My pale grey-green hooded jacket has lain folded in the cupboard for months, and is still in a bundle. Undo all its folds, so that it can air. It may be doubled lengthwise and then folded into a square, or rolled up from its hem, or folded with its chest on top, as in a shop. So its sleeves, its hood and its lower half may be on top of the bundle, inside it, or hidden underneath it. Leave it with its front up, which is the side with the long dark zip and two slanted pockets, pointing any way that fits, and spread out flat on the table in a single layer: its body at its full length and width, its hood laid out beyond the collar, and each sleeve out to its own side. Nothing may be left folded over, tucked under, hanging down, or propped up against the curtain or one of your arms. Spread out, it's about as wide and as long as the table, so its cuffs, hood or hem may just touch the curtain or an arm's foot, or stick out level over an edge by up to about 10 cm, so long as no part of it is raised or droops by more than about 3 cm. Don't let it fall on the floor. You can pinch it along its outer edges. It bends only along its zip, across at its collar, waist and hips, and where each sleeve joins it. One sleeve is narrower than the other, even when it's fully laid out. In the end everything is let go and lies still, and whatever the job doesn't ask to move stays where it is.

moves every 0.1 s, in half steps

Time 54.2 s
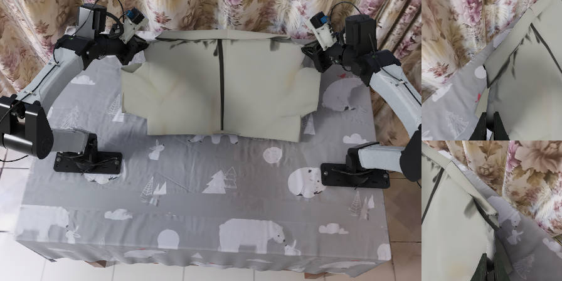C565 R566729437441555559570498571009 L452735442567557547554505416009

R490428503519498511492 L514400497523506482491
R490434503517498509492 L512408497521506484491
R490454503511498507492 L512428495517506485491
R490478501502498506492 L512456495507506487491
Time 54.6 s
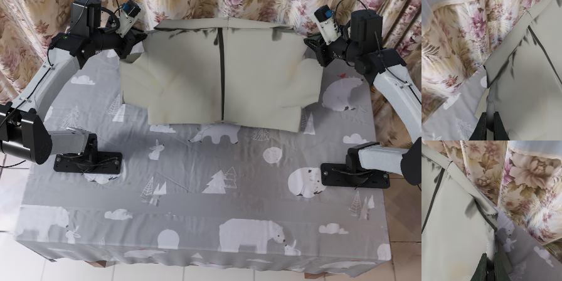C565 R566721437441548564571493571009 L452725443569550552554512417009

R490496497496496506492 L512480493501506490491
R490500497496496506492 L512488493497506492491
R492502497496498506492 L512490493497506492491
R492502497496498504492 L510492495498504494491
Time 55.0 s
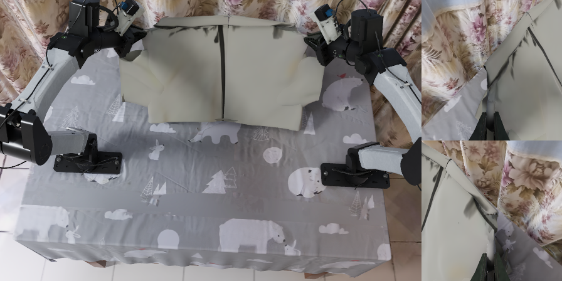C565 R566720438440548565571493570009 L452723443570548552554511417010

R492504495494496504492 L508498495
R492504495496496504492 L506502496
R492504495496496504492 L506502496
R492504495496496504492 L506502496
R492504495496496504492 L506502496
R492504495496496504492 L506502496
R492504495496496504492 L506502496
R492504495496496504492 L506502496
R492504495496496504492 L506502496
